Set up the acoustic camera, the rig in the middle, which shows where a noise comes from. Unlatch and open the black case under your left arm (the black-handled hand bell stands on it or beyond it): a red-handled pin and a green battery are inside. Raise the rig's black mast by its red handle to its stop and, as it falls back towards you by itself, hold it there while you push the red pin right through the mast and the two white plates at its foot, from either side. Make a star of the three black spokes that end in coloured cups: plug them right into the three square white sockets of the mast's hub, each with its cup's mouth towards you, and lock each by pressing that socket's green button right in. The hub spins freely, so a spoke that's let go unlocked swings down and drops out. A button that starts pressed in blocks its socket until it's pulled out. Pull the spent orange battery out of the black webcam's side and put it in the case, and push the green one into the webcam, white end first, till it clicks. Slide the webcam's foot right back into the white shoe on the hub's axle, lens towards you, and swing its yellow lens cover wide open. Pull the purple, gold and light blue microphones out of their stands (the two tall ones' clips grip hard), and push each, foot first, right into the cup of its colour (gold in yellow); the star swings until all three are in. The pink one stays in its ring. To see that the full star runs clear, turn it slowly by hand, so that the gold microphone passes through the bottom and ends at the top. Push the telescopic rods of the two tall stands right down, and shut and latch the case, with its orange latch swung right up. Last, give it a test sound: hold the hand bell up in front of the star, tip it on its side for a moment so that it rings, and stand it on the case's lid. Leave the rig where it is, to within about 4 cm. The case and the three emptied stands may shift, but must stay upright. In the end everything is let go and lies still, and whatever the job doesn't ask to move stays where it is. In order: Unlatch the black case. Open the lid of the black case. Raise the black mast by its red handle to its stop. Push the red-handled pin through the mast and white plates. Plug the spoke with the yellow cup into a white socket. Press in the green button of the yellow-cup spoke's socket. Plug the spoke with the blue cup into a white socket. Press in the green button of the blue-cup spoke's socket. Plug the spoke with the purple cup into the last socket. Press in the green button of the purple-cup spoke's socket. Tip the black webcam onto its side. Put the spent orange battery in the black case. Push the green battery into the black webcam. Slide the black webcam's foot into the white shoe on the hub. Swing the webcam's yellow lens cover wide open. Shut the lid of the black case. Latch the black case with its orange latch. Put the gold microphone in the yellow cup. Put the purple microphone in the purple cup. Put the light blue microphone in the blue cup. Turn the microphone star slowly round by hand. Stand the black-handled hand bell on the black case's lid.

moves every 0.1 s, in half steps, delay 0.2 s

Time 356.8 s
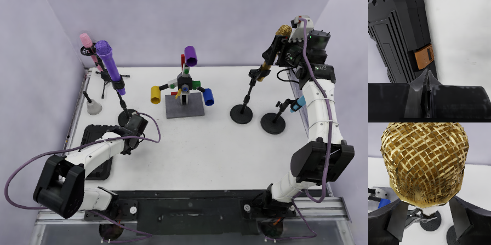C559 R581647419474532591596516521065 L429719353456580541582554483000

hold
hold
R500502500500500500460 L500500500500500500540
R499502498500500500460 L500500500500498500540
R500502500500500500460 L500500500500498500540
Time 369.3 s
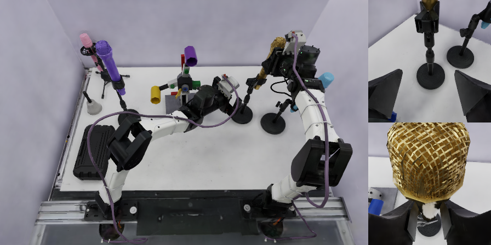C559 R581660420475529592596517521033 L554684396581514557557499418089

R499638459452500502490
R498636460452500502490
R499636459452500502490
R499636459452500502490
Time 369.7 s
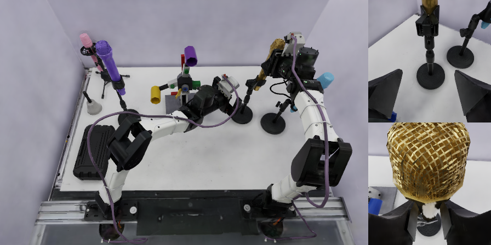C559 R581662420475530592596517521033 L554684396581514557557499418089

R499636459452500502490
R498636457452500502490
R498636457450500503490
R498638457450500503490
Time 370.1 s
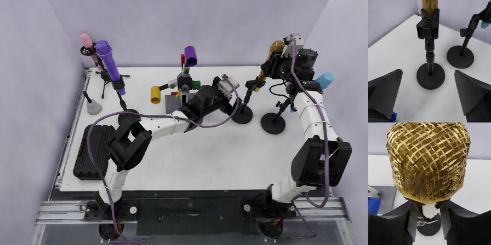C559 R581664420475530592596517521033 L554684396581514557557499418089

R497638456450500503490
R497640456450500503490
R497640456450500503490
R497640456450500503490
